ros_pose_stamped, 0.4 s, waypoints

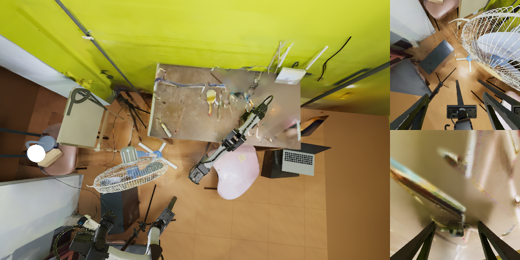R -68 -723 13, 0 -2 -100, -99 12 0, 75. L 269 279 309, 44 1 -90, 3 -100 0, 93. Camera 73 -265 1254, 11 -14 -98, -80 -60 0
right_pose: {position: {x: -0.0682, y: -0.7230, z: 0.0131}, orientation: {x: 0.662, y: -0.749, z: 0.006, w: 0.007}}
right_gripper: {position: 0.0747}
left_pose: {position: {x: 0.2692, y: 0.2793, z: 0.3089}, orientation: {x: -0.974, y: -0.013, z: -0.227, w: 0.001}}
left_gripper: {position: 0.0932}

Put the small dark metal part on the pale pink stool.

right_pose: {position: {x: -0.0693, y: -0.7242, z: 0.0131}, orientation: {x: 0.661, y: -0.751, z: 0.008, w: 0.009}}
right_gripper: {position: 0.0607}
left_pose: {position: {x: 0.2691, y: 0.2792, z: 0.3091}, orientation: {x: -0.974, y: -0.013, z: -0.227, w: 0.001}}
